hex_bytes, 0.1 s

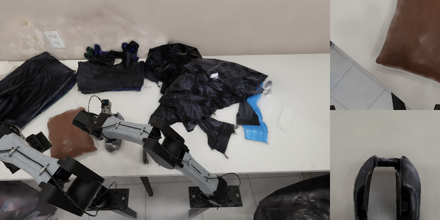R -257 774 424, -7 77 63, 100 4 6, 27. L -480 670 243, -22 95 24, 73 -1 68, 91. Camera 865, -1 84 54, 100 1 0

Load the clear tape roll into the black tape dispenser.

7F77FF813800800800DEB800800800800800800000
